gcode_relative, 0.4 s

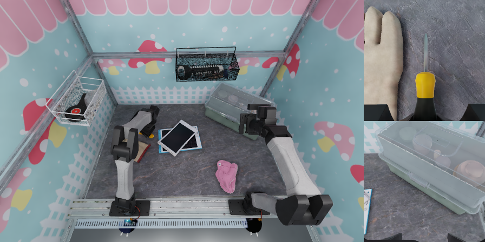R 332 -310 229, 74 -3 -67, -3 -100 1, 74. L 425 264 36, 17 48 -86, 93 -38 -3, 31. Camera -121 38 886, 62 0 -79, -1 -100 0

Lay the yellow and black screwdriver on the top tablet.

T2 G91 G1 X-0.2 Y0.0 Z-1.2 A0.0 B0.2 C0.0 S16.5
